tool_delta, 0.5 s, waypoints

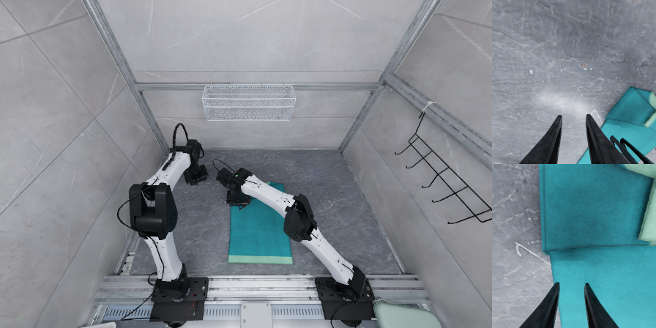R -37 756 376, -5 99 9, 100 5 -1, 34. L -221 690 462, 2 99 15, 91 -7 40, 33. Camera 799, 0 77 64, 100 0 0

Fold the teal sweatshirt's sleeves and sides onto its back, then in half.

R494485497505496503501 L498499502500499500501
